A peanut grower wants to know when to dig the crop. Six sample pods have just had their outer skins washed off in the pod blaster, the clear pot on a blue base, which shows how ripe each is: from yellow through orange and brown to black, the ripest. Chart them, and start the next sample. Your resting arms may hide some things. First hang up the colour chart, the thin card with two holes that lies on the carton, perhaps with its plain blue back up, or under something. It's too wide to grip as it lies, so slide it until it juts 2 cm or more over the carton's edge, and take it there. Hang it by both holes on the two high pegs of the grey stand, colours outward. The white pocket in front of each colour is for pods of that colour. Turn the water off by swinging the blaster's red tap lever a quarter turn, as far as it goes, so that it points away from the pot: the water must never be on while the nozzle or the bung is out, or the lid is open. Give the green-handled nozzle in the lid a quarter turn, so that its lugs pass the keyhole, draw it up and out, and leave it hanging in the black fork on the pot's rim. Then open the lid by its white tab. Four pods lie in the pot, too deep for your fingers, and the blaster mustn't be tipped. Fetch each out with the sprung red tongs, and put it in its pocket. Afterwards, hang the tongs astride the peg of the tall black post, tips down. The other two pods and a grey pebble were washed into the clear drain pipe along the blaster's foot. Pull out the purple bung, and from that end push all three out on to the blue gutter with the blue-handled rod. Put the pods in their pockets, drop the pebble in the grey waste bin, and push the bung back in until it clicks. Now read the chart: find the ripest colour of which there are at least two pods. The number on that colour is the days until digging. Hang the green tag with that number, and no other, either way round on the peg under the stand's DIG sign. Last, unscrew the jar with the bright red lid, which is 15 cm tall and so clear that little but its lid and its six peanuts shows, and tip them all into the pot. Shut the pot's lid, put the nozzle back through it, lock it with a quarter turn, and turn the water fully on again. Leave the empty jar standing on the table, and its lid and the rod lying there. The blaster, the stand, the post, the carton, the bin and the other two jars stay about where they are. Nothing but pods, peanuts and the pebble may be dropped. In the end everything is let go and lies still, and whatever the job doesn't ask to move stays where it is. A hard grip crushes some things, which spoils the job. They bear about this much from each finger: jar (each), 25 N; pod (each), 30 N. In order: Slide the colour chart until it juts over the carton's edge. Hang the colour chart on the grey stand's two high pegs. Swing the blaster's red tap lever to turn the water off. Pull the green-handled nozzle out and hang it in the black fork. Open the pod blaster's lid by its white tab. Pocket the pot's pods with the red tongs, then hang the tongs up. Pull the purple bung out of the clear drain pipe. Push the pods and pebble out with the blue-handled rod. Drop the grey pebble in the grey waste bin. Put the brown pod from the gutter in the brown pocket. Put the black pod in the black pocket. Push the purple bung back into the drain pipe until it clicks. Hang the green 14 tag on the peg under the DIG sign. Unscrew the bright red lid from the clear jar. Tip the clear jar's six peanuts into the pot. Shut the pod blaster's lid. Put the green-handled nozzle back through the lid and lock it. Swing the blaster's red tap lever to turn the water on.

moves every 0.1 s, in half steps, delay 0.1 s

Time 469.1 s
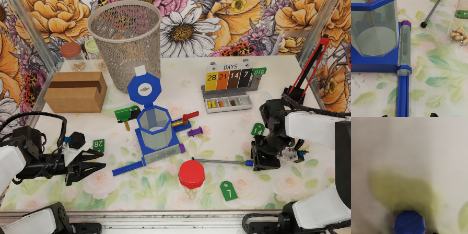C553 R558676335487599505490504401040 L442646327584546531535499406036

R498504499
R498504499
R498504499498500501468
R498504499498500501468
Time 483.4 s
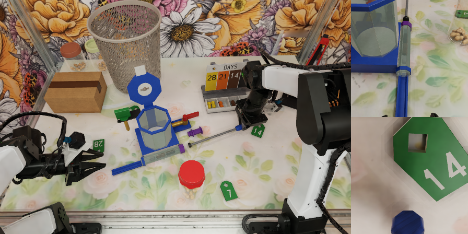C553 R554670369491600502531505405018 L442646327583546531535499406036

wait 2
R492500502
R487500504500498500490
R483500505500496500490
R477498507502494499490
R476494509504494501490
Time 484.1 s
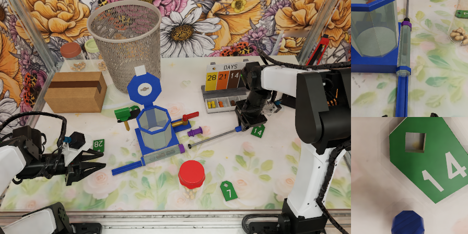C553 R553671368491600501531503405018 L442646327583546531535499406036

R479492512504496501490
R485490515
R489490513
R491492511
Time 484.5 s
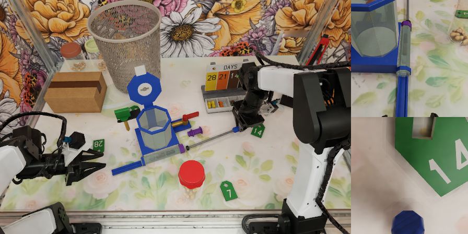C553 R551671368491600501533503406018 L442646327583546531535499406036

R490492509
R490492509
R492492508
R496494507
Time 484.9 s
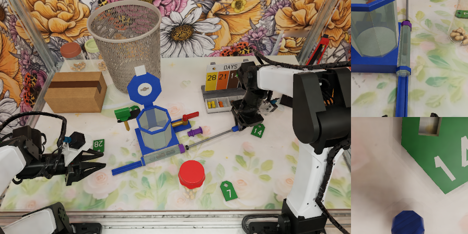C553 R551671369491600501534504406018 L442646327583546531535499406036

R499498504
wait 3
R494500500500498500490
R490500501
R484500502502494499490
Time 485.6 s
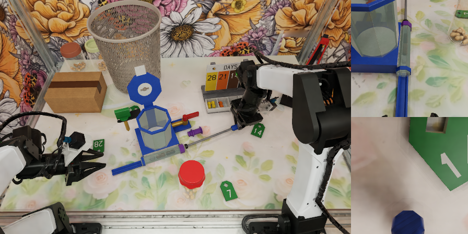C553 R550670369491600502534505406018 L442646327583546531535499406036

R480500504502494499490
R480500504502492499490
R479500506502494499490
R485500504
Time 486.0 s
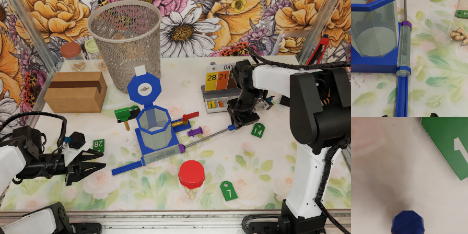C553 R547670370491600502537506407018 L442646327583546531535499406037

R490500503
hold
hold
hold
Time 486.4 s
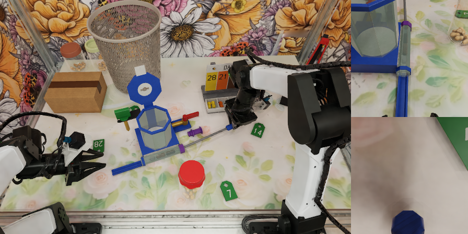C553 R546670370491600503538506408018 L442646327583546531535499406037

R490506494497504505490 L490520507491496519500
R478512489494508508490 L480542512480492539500
R468518482493510510490 L476552517478492554500
R462522477491512511490 L473552522478490562500
R455520473493514510490 L474544524483492559495
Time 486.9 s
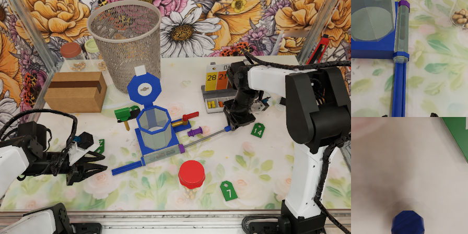C553 R544671369490600500537504407018 L442651327576560525534497406037

R450520470494514510490 L475536524487492551495
R441516469496514509490 L483526519492496540500
R435512468498512509490 L492520517494500529500
R431508470500510506490 L494510514497500519500
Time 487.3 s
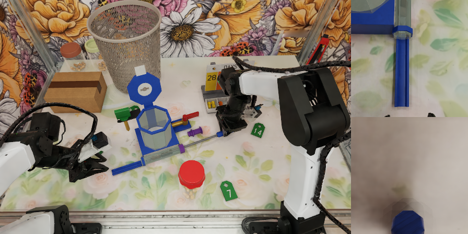C553 R536674364487599497533501406018 L441656328561577519533497406032

R428504473502510506490 L492504515499496513500
R430500474502508506490 L490500515502494508500
R432500473501506504490 L494500514504496505500
R443500476501506504490 L496498514505498505500
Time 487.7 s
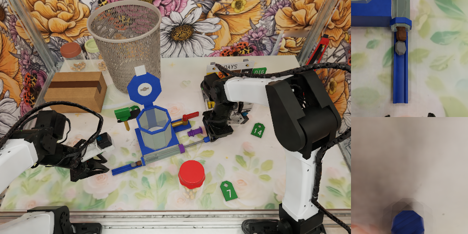C553 R524674359486599497532501405018 L441658328557580517533496406032

R451502481 L496498514505498505500
R458500485501502502490 L495498512
R461502486 L496496509
R473500493 L499498504
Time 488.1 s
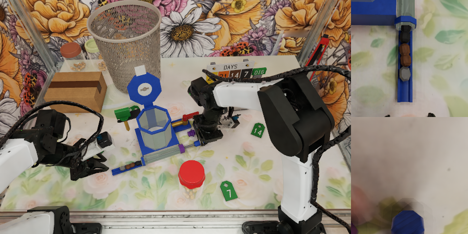C553 R516674356486599497532502405018 L441658329556581518534498406032

R484502496
R496502501
hold
hold
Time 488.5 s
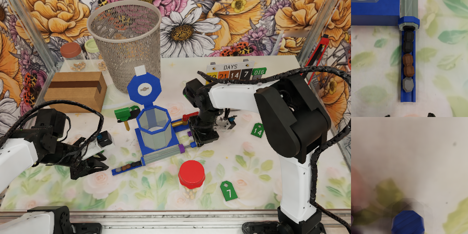C553 R513674355485599497532502405018 L441657330555581519534499406032

L504520515497492518500
L507538533493482535500
L522550533492486538500
L524554533493488535500
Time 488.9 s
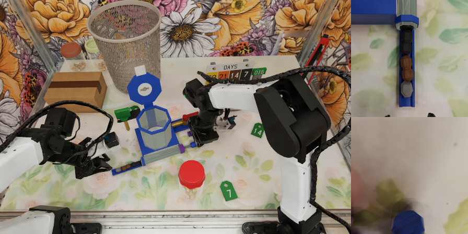C553 R513675355485599497531502405018 L443661330548586516533499406032

L518546528500492521500
L513540525503496512500
L505538517503496503500
L501546504499498502500
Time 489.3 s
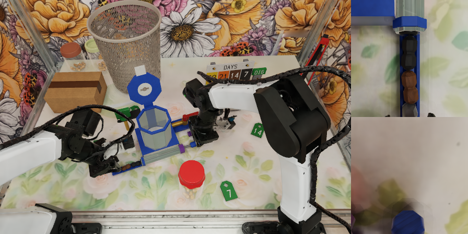C553 R513675355485599497531502405018 L448667333538591514533501406032

L495540489495500504500
L493530483493500504500
L494518487
L494516487
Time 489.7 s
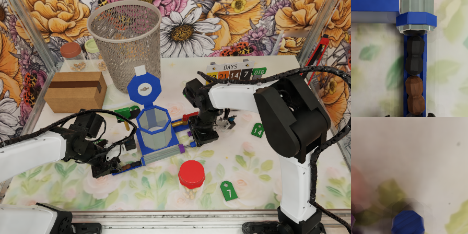C553 R513675355485599497531502405018 L448671334537592514534500406032

L494516487495500504495
L494516485495500504495
L494516485495500504495
L494516485494500502495
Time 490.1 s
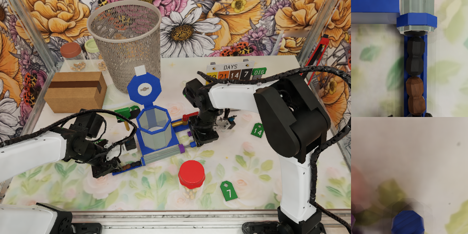C553 R513675355485599497532502405018 L448671334537592514533501406027

L494514487496500501495
L496508493496500501495
L498504499
hold
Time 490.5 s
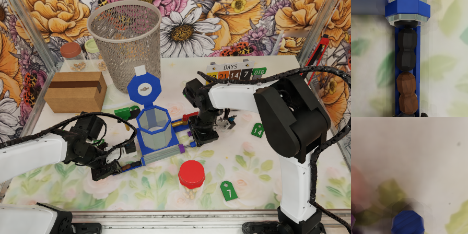C553 R513675355485599497532502405018 L447673332537592512533499406021

hold
L501496502
L501496502
L501496502502500499495
L501496502502500499495
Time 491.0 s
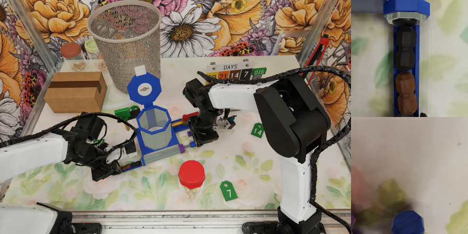C553 R513675355485599497532502405018 L447673332536593511533498406020

L501498502502500499495
L502498499500500500495
L502498499500500500495
hold
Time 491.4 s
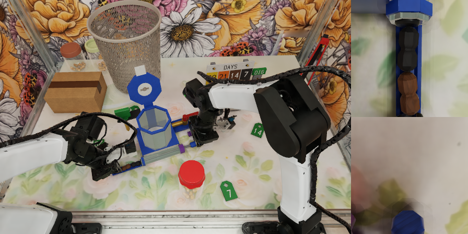C553 R513675355485599497532502405018 L447673332536593512534499406014

hold
hold
L500498500500500500508
hold
hold
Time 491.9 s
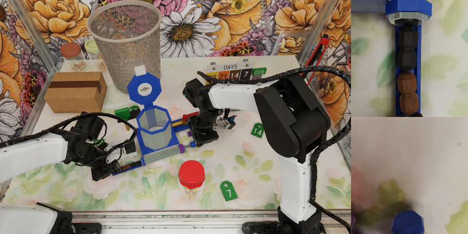C553 R513675355485599497532502405018 L447673332536593512534499406014

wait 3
L497482490496500501500
L494466479490500503500
L496448485492500502500
L497442490
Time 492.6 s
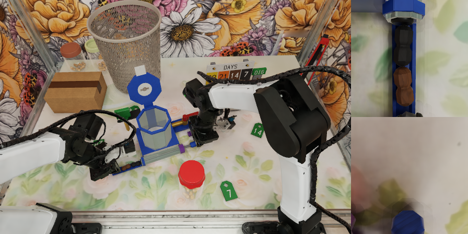C553 R513675355485599497532502405018 L447670331536593511534498406014

L500450500498500501500
L501458504502500499500
L501476502
L500488500
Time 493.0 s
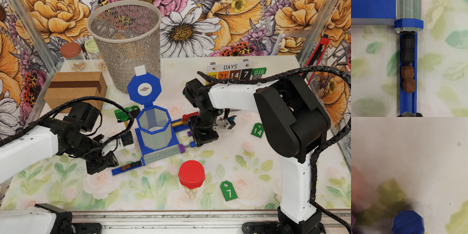C553 R513675355485599497532502405018 L447662332536592512534499406014

hold
hold
hold
hold
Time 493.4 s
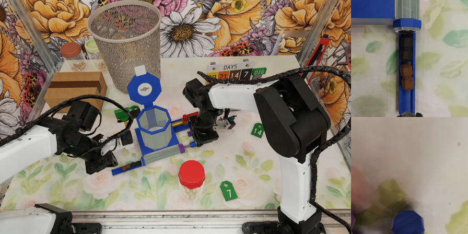C553 R513675355485599497532502405018 L447661332536593512534499406014

hold
hold
hold
hold
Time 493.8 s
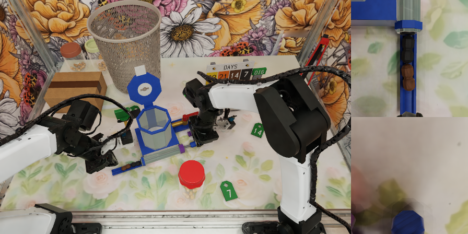C553 R513675355485599497532502405018 L447660332536592512534499406014

hold
R523500506500494500490 L494480514501494496500
R545500512501490502490 L488456530502490491500
R568498518500490500490 L479422560508480485500
R584494524502490499490 L477400579511476480500
R594492525503488497490 L476390592514472477500
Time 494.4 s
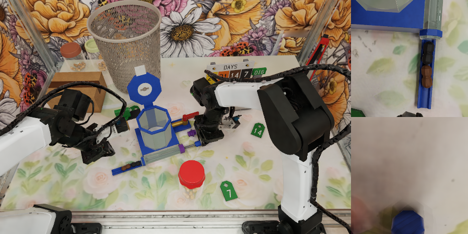C553 R518676357483598496532501405018 L444652340538590519541502409014

R607492526503490495490 L478386598516470477500
R616490529502492493490 L479386604516466475500
R618490529502492491490 L483384609518464474500
R609488525502492491490 L487384616519460472500
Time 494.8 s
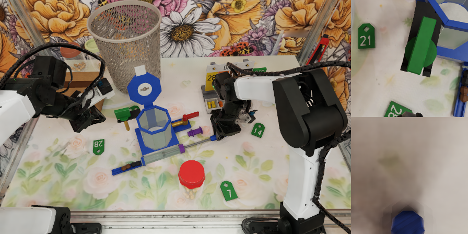C553 R533676362482598496532502405018 L440632358542583537556508418014

R596488525502490491490 L490386619521460471500
R582486527504490493490 L496384626523458471500
R575484529505492495490 L498382632527458472500
R556488501505492496490 L498378642531454470500
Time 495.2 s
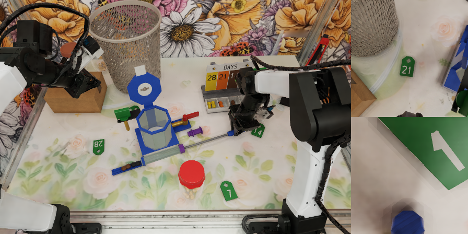C553 R548675366483599497531502405018 L438613377543572554572509431014

R542490472503494497490 L494374649536452471500
R531490439503494497490 L501386664541448470500
R527482428504496499490 L511398671547446466500
R524484431506496498490 L523438664545448467500
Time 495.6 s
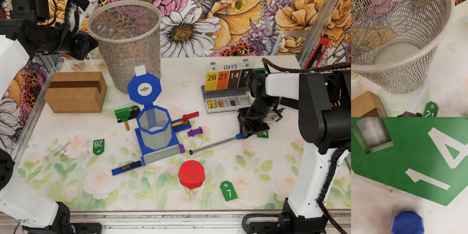C553 R555675361483599496531501405018 L438596399537557574586508450014

R525486447508498498490 L527466654541450470500
R518496474510496499490 L527486632536456473500
R512508492508496498490 L524490616533462478500
R507506504508496498490 L518486593528470482500
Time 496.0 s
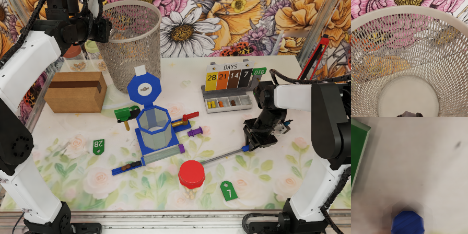C553 R557676351483598495531501405018 L445598419527544586595502469014

R509506502503498497490 L515482577525476487500
R508506500 L508478550521484492500
R509504502 L504478528515492496500
R509504502 L500478516512494497522
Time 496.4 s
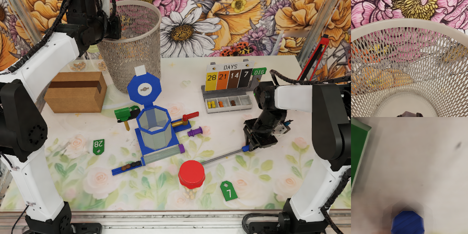C553 R557676351483599496531501405018 L448600429522538590597499477014

R509506502 L499476513512496497522
R509504502 L499478513512496497513
R509506502 L499484513510496499500
R509504502 L499484513510496499500
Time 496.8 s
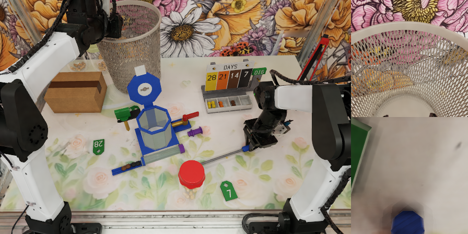C553 R557676351483599496531501405018 L448599429522537590597499477035

R509504502 L499484513510496499500
R509504502503498497524 L499488511508496498500
R509506502503498497524 L500492508506498498500
R507504502503498497518 L502498506
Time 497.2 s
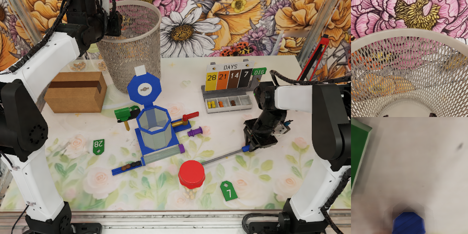C553 R557676351483598497531503405031 L448597430521534592598499478035

R510504491
R507504490
R510504491
R509504489
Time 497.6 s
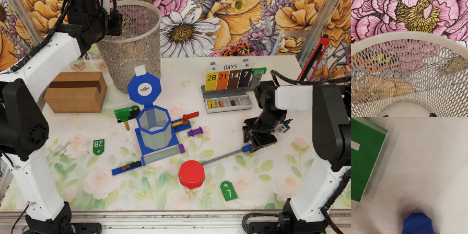C553 R557676352482598499532504405040 L448597431520533592598499479035

R510504491
R510504483493500496500
R510504476490498494500
R508474471488496495500
R506446463486492496500
R482422459493468498500
R454398471507446502500
R428398474518426503500
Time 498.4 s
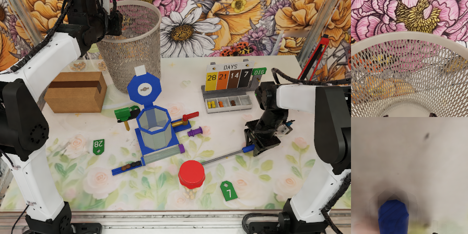C553 R557672347484598492538499407040 L448597431520533592598499479035

R410410467518414505500
R408424460516412504500
R409428459514412504500
R409428465516412506500
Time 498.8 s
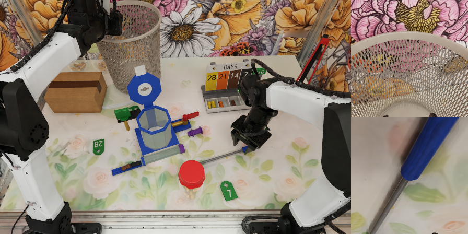C553 R544661342485599493572506431040 L448597431520533592598499479035

R408428468519412507500
R409430472519410507500
R407432472517410508500
R404434477517410508500
